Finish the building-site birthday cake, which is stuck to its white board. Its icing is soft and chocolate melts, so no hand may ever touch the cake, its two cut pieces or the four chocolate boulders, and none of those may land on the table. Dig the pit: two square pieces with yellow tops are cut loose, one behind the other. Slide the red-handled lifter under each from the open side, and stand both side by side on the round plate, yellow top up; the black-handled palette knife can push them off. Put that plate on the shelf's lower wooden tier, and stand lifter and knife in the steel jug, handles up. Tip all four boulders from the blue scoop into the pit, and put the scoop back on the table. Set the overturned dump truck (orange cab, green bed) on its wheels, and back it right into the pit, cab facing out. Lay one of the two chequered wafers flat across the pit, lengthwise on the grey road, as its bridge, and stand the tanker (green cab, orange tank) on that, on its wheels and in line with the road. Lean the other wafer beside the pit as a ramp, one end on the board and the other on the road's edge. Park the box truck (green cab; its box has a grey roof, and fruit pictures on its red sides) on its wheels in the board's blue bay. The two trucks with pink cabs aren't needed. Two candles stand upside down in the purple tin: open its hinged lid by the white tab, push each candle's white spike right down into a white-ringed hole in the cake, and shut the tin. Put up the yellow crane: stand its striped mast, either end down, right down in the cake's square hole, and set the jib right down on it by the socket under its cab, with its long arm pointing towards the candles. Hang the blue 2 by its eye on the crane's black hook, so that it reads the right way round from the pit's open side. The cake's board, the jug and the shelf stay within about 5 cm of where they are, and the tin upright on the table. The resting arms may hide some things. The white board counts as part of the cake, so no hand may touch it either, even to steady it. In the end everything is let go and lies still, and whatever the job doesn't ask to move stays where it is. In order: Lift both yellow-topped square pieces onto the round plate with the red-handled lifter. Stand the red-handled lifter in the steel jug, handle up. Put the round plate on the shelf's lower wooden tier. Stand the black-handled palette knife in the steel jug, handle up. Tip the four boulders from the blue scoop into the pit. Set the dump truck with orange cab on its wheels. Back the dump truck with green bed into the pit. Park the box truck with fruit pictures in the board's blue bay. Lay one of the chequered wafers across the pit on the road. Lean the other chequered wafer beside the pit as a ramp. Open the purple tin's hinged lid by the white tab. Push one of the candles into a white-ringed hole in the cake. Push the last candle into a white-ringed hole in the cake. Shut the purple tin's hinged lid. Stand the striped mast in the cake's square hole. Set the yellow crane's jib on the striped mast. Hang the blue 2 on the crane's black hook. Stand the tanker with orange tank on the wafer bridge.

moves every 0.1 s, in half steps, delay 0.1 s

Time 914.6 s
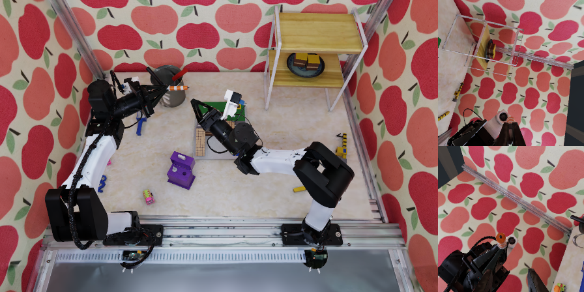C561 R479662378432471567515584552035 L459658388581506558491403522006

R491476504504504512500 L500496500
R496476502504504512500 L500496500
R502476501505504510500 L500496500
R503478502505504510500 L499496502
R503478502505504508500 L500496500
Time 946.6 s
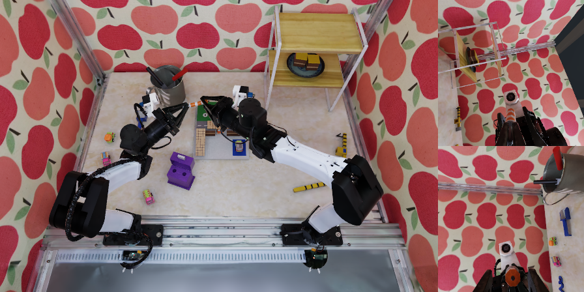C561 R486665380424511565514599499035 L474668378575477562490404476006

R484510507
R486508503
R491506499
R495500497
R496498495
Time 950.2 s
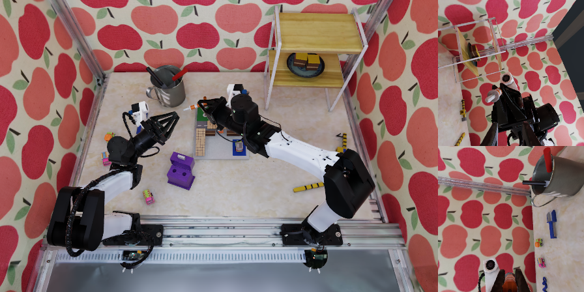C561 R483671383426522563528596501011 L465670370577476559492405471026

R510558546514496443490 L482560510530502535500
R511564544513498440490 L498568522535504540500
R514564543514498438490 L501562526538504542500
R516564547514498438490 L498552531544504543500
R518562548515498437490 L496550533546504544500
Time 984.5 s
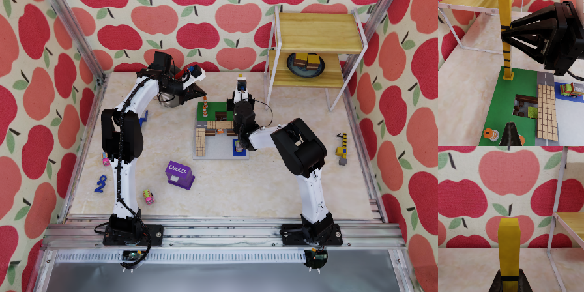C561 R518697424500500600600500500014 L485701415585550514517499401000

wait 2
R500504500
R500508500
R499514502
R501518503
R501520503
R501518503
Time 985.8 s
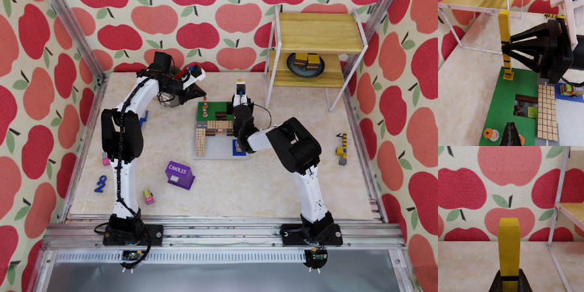C561 R517704424500501600600499500014 L485701415585550514517499401000

R501510503
R501512503500500500490
R501512503
R502506501
hold
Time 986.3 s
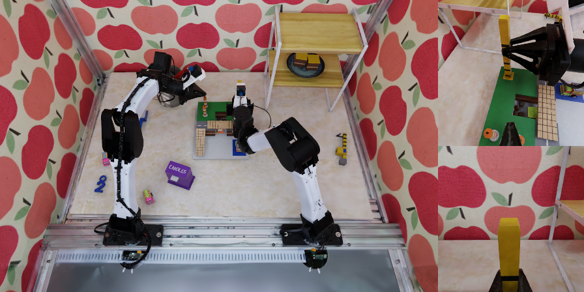C561 R517706424500502600600500500014 L485701415585550514517499401000

hold
hold
hold
hold
R497504501
R497504501
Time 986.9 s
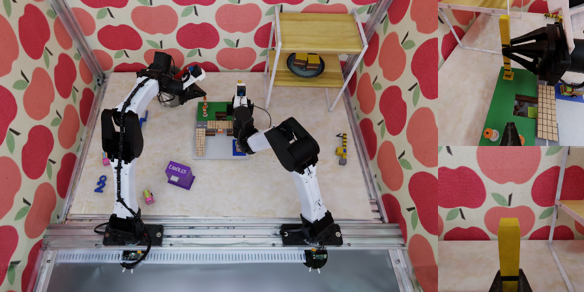C561 R517706424500501600600500500014 L485701415585550514517499401000

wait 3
R499502502498500499517
R499504502498500499517
R499502502498500499514
hold
R500492500
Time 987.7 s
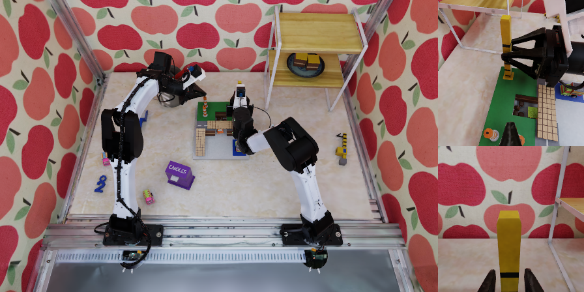C561 R517707424500502600600499500029 L485701415585550514517499401000

R500492500
R500484484498500499500
R502476466
R506466448496500500500
R506446436495500501500
R528446438490500505500
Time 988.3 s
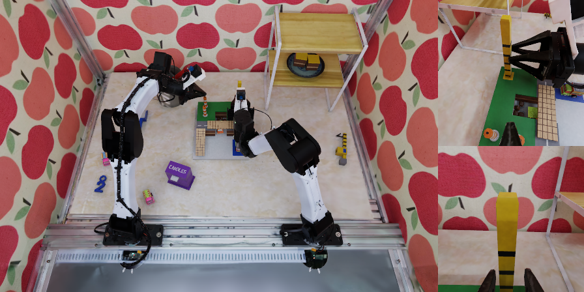C561 R518709420499507600600496501029 L485701415585550514517499401000

R556464443482502506500
R553486462485504505500
R563510470479504504500
R567524470475504503500
R581528462470504503500
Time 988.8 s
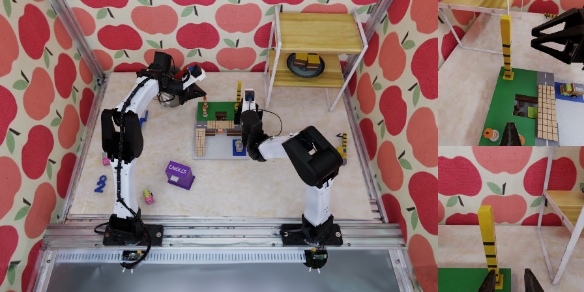C561 R525704411500516599600498501029 L485701415585550514517499401000

R586516463474504505500
R583514464473502507500
R580522460471502506500
R579526459471500506505
R580528457469500505505
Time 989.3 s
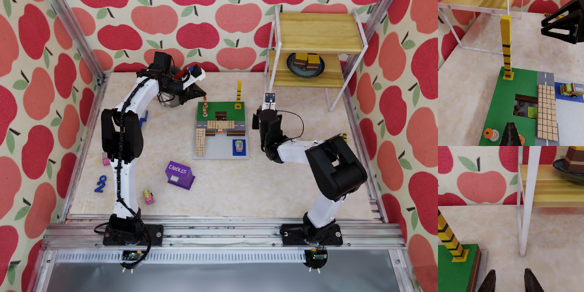C561 R543708405503532595600500497030 L485701415585550514517499401000

R577528458471500506500
R577524458471500506500
R575524457471500506500
R571522459472498504500
R571522459472498504500
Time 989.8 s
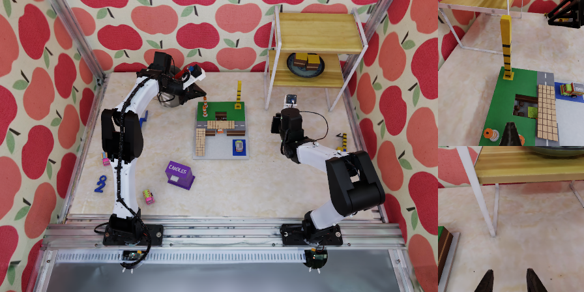C561 R561711399506548588600503492033 L485701415585550514517499401000

R572524457470496503500
R568524457471496501500
R568524457471496501500
R566522460473494502500
R568518464473496502500
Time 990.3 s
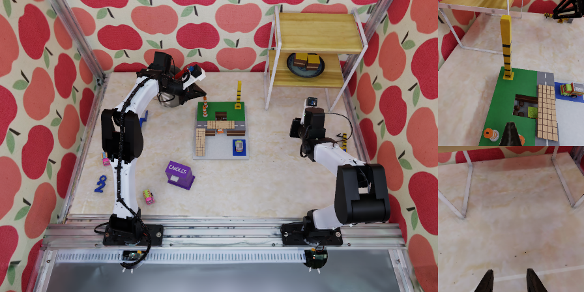C561 R578716393507563578599504488033 L485701415585550514517499401000

R568508469476496502500
R568500473477496503500
R569504471477496503500
R571510471477496503500
R570518470475496503500
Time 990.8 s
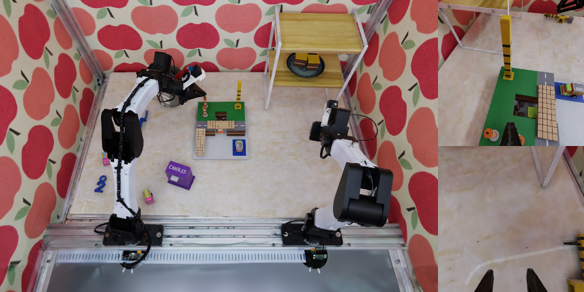C561 R596718387510573567598504482033 L485701415585550514517499401000

R571520468473496502500
R542512476480494502500
R544510477480494502500
R544512477480496502500
R553512478480498502500
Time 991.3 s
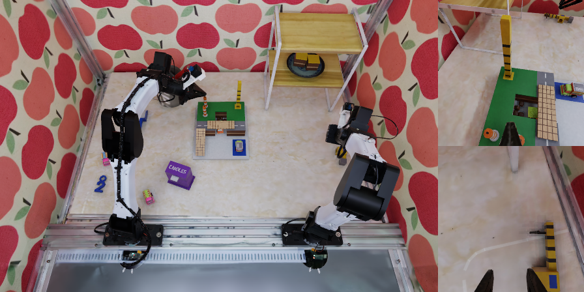C561 R609721383511581558598502479033 L485701415585550514517499401000

R549512476482500503500
R527510482486496503500
R517506487489496503500
R515506490491496504500
R520504491493496503500
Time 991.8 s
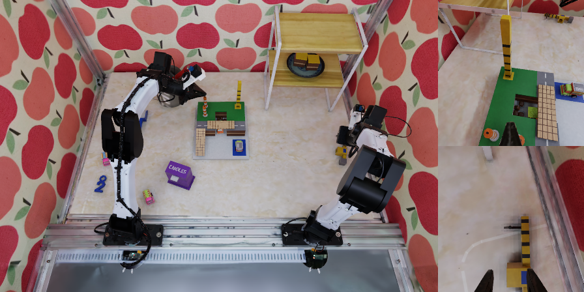C561 R619723380512586550597500476033 L485701415585550514517499401000

R519502493493498503500
R514502492493498503500
R510500495493498503500
R511502493495498501500
R514504492493498503500
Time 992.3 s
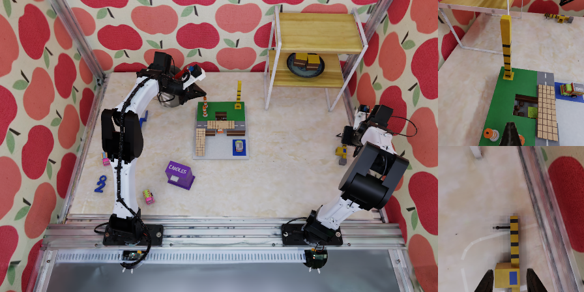C561 R623723379512587548597500475033 L485701415585550514517499401000

R509502494496498502500
R503500495
R498500496
R496500495
R496500495
R495500497
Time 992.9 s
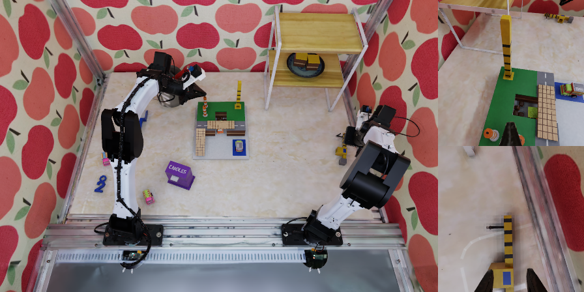C561 R625724379513587547597500475033 L485701415585550514517500401000

R496500495
R497498498
hold
hold
hold
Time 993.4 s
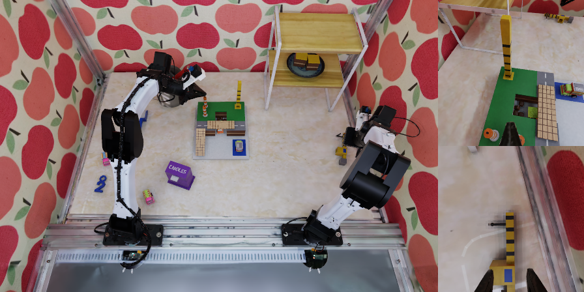C561 R624724378511588546597501476033 L485701415585550514517500401000

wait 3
R503516514504498498500
R508534526505498496500
R509554531505498496500
R507564527
R504558521
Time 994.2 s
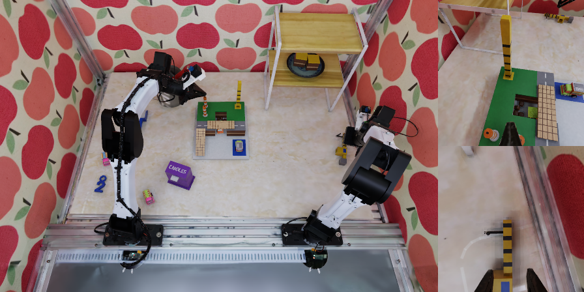C561 R626728381512587547597500476033 L485701415585550514517500401000

R497550512
R494542510501498498500
R492540505
R493538503
R491536499
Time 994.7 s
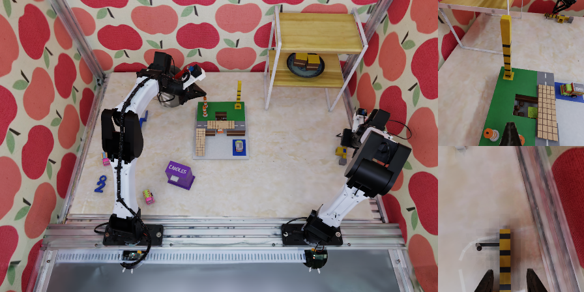C561 R627734384512587548597500477033 L485701415585550514517500401000

R489536498497500501500
R489536498496500502500
R488538497
R489532496
R489524498
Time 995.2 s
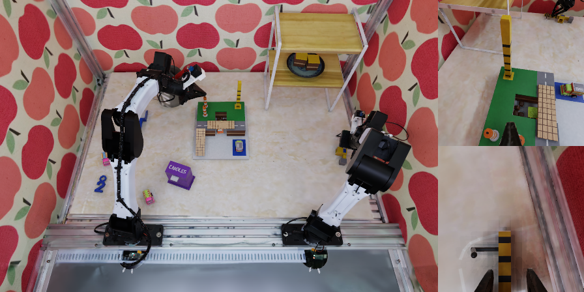C561 R627738384511587547597500477033 L485701415585550514517500401000

R489520496
R489520496
R490522494
R488522493
R490520494
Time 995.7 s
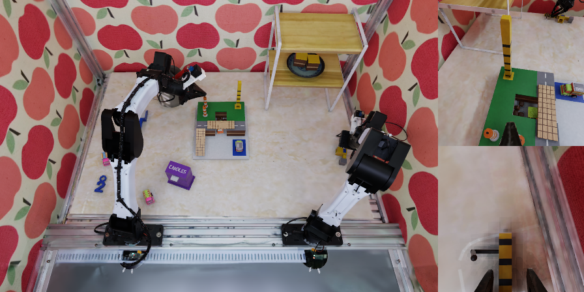C561 R627739384511587548597500477033 L485701415585550514517500401000

R495512497
hold
hold
hold
hold
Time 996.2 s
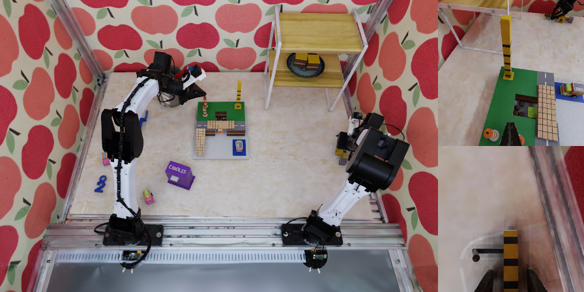C561 R626741384510588547597501477033 L485701415585550514517500401000

hold
hold
R499500497498500499467
R499500497498500499467
R499500497497498501486
R499500497497498501490
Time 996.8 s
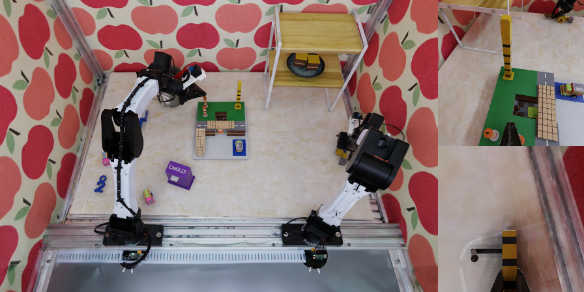C561 R626741384511588547597500477012 L485701415585550514517500401000

R499500497497498501490
R499500497497498501490
hold
hold
hold
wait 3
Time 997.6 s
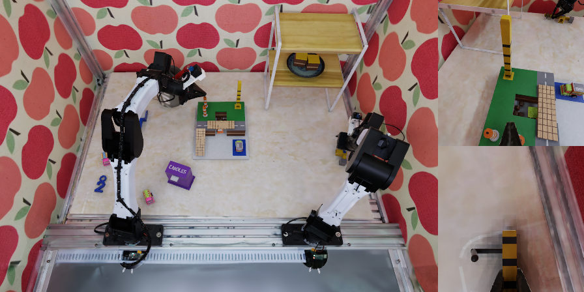C561 R626741384510588546597500477012 L485701415585550514517500401000

hold
hold
R501498503
R501478503 L501494503504502493500
R500458500501500498490 L502488504507502485500
R495436509508494491490 L501486505509502477500
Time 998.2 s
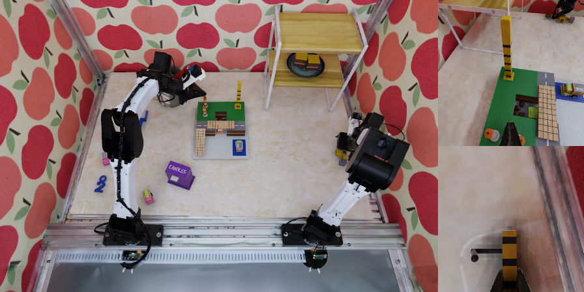C561 R625741383509589544597501477012 L485700416586550515517501401000

R488412521517490480490 L498486499507504474500
R472396535528482470490 L497476498508504472500
R455396540533476464490 L498462496510504471500
R465430528526480472490 L500460496512504477500
R465438528526480472490 L501458494511504478500
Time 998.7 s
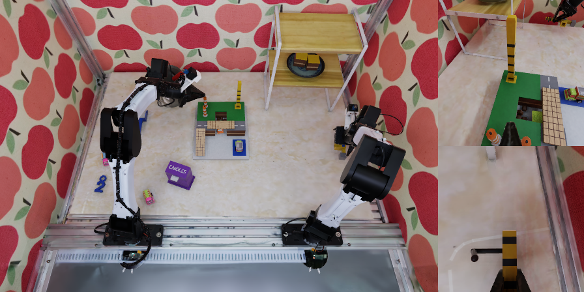C561 R620730386513585551599494485012 L484704417590541516518499402000

R461434533531480468490 L501458494511506478500
R471436529529484471490 L499462490509504482500
R459422536535480470490 L496466491509504482500
R459414541539478467490 L496468491507504481500
R469428532534484471490 L498466492508504484500
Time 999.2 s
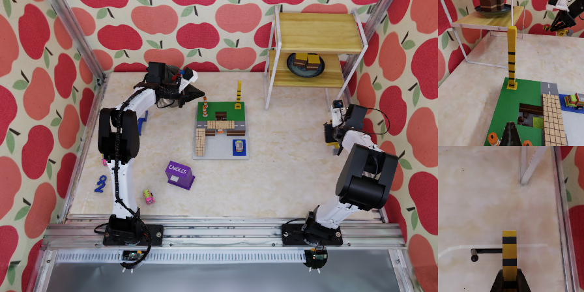C561 R609723389515578561598480500012 L484702417594531517517500402000

R460422535535480470490 L498468492508504484500
R457416540537478469490 L497468489508504484500
R467426531534484474490 L497470489508504486500
R459418534536480471490 L496468491508504486500
R456412534539480470490 L496466491509504485500
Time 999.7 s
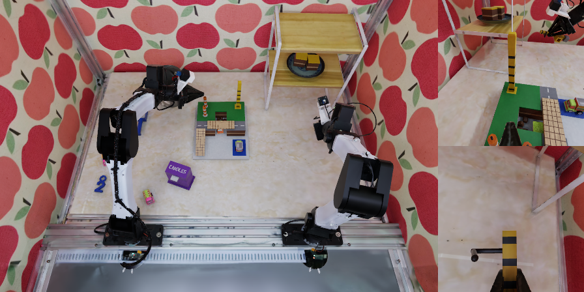C561 R600717393515569571594468512012 L483702417595525517517499402000

R466420529535484472490 L497470489507504488500
R456412530537482473490 L497472489507504488500
R455406529541480471490 L496470491507504488500
R462412524536484475490 L496474491507504488500
R453406523538482476490 L496476491506502490500
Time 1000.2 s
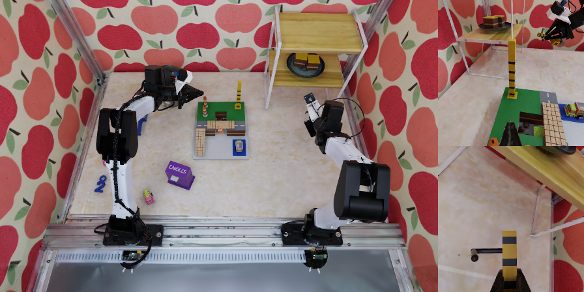C561 R591710397513559580586453521012 L483701417597518517517500401000

R451400519539484474490 L496476491506502490500
R452400518538484476490 L496480491506502490500
R446394516541482475490 L496478491506502490500
R446392516541482475490 L495480492506502490500
R446392516541484478490 L495482492505502491500
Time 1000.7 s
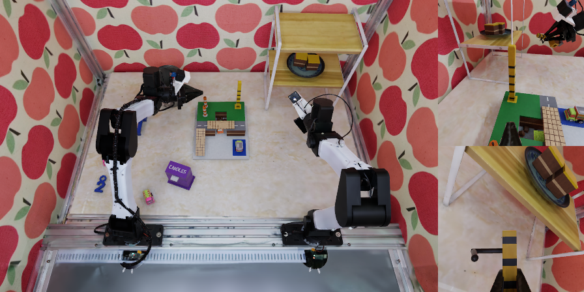C561 R578701400506549587573439529012 L482700417598513517517500401000

R440386515541482478490 L495486492505502491500
R439378517543480479490 L495490492505502491500
R442374519545482480490 L495494492502502492500
R439364519548480482490 L495498492502502492500
R438360518549480481490 L494502494502502492500
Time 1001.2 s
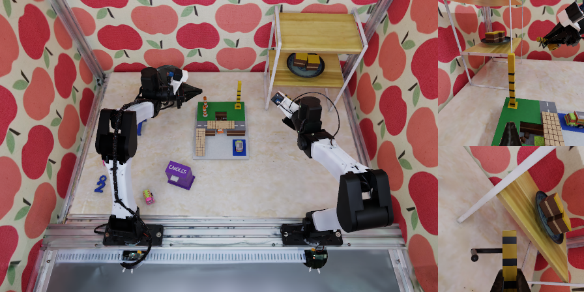C561 R564694401497541591559427535012 L482697417598507517517502401000

R441364516547482484490 L494508494500500493500
R440362515548480482490 L495510497500500493500
R438364514547480484490 L497516498497500493500
R441370513546480486490 L497520498497500493500
R435372515546480486490 L496526500496500495500
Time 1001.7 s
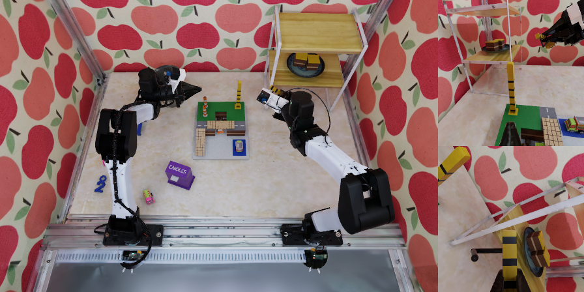C561 R551682403487530595542415533012 L482694416599502516516505401000

R431376517547478484490 L494526499496498495500
R431384517546478486490 L494526499496498495500
R426398523546478486490 L493524500497498493500
R421410527548476487490 L495520501497498493500
R421418530546476490490 L496510502498498492500
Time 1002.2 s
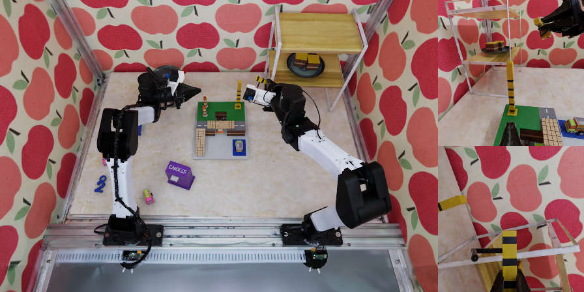C561 R538673407476519595526407525012 L481696416599499516516503401000

R420430531545476492490 L497500501500498493500
R422432532545476492490 L497496501502498492500
R417434536545476492490 L497500501501498494500
R439432524542482497490 L497504501
R442434523540482499490 L496506502498498496500
